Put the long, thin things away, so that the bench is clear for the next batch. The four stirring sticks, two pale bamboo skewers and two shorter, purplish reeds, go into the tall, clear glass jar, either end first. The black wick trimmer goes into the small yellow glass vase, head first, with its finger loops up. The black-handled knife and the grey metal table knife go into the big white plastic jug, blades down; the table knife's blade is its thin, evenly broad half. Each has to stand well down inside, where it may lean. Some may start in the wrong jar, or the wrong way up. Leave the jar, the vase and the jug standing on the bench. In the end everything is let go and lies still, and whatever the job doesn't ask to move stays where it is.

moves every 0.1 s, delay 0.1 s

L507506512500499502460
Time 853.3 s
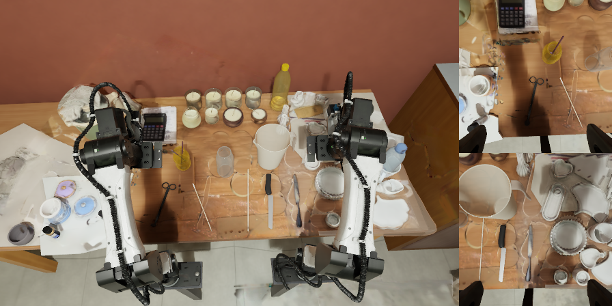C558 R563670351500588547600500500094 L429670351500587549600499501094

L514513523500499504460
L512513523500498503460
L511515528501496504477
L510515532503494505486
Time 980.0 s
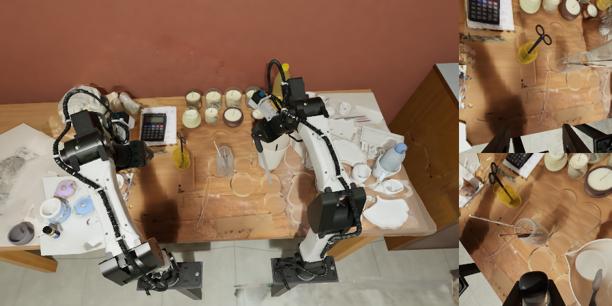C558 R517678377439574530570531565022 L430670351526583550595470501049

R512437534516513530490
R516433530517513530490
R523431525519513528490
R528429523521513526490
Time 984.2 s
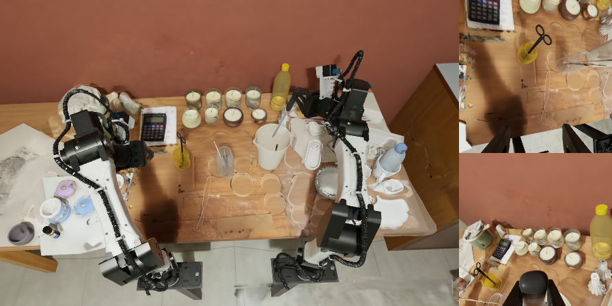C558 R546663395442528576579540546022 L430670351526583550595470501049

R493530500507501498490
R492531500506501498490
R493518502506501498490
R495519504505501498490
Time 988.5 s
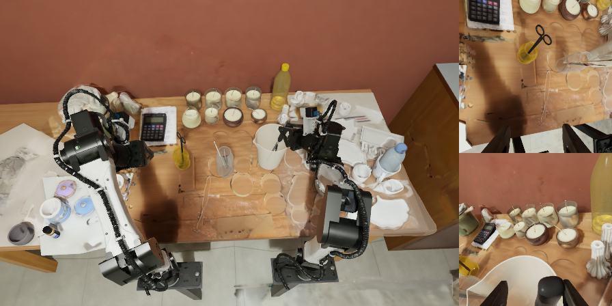C558 R544700392443528577580540545049 L430670351526583550595470501049

R525452464
R525432461503498499500
R517422464503496498500
R505445474501495498500
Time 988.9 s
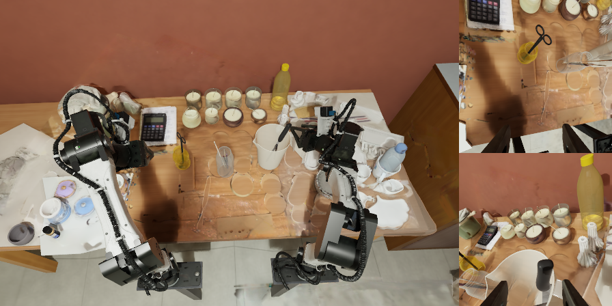C558 R554680385445526580582537544049 L430670351526583550595470501049

R498473480498495500500
R495496485496496501500
R496499489497497501500
R498494492
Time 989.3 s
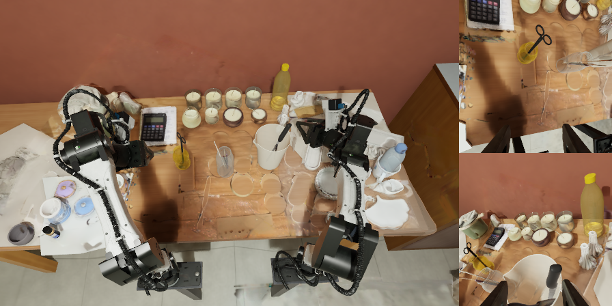C558 R553679382443528577580540544049 L430670351526583550595470501049

R499492493
R499490494502498499500
R499489496503499498500
R499489498504499498500
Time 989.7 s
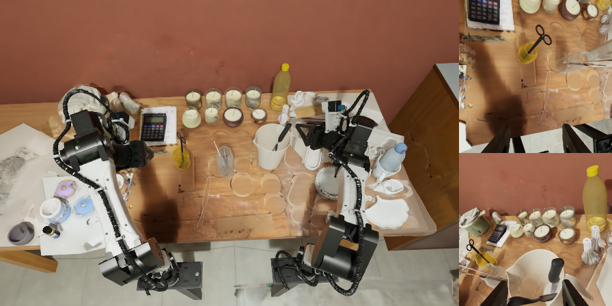C558 R553678380442529576580540546049 L430670351526583550595470501049

R500492499503500499500
R500496500
R501499501
R501499501
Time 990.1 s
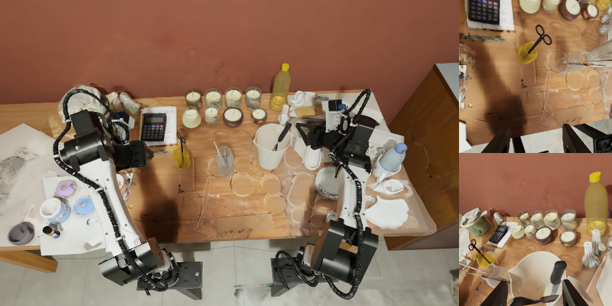C558 R553677380442528577580539547049 L430670351526583550595470501049

R501499501
R501499501
R501499501
R501499501
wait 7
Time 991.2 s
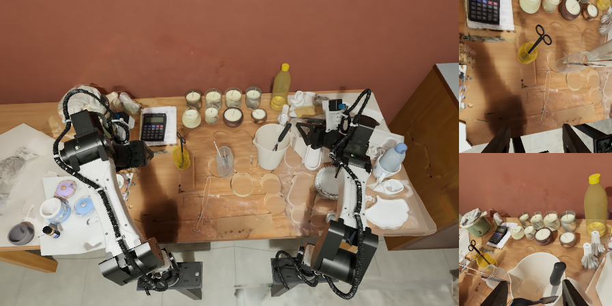C558 R553676380442527577580538547049 L430670351526583550595470501049

hold
hold
hold
hold
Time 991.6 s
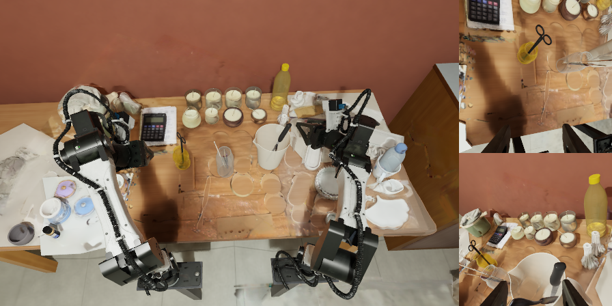C558 R553676380442527577580538547049 L430670351526583550595470501049

hold
hold
hold
hold
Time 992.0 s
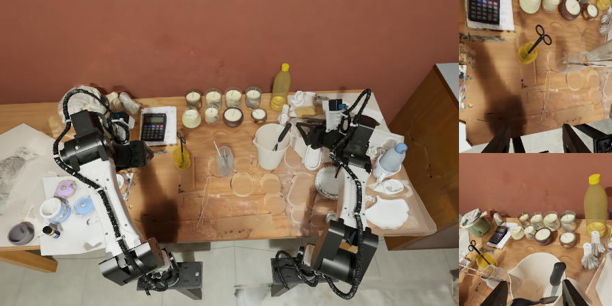C558 R553676380442527577580538547049 L430670351526583550595470501049

hold
hold
hold
hold
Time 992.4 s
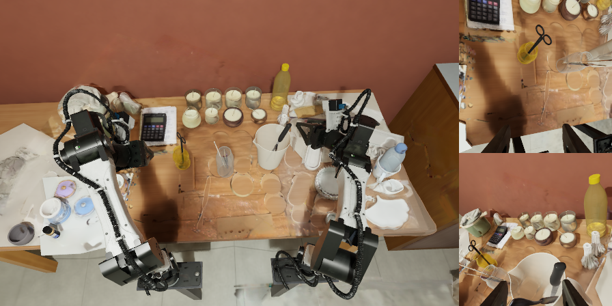C558 R553676380442527577580538547049 L430670351526583550595470501049

done
